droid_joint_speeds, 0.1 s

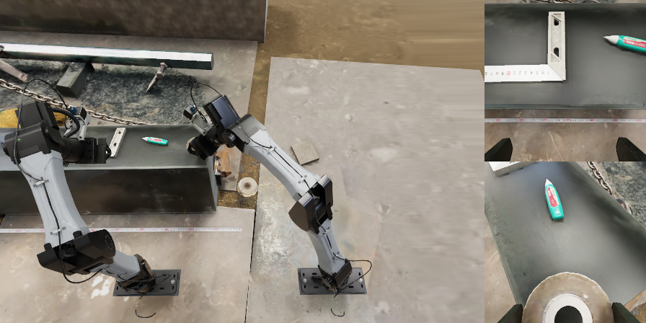R joints 43 124 131 -54 -18 -6, 378 121 361, 26 67 -70, 85 -50 -16, 73. L joints 25 89 113 -88 12 22, 307 405 424, 46 -1 -89, 0 -100 1, 87. Camera -114 -36 1091, 50 2 -87, 0 -100 -3

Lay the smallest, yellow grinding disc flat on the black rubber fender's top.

[-0.02, 0.27, 0.17, -0.14, -0.02, -0.01, 0.66, 0.00, 0.00, 0.00, 0.00, 0.00, 0.00, 0.04]
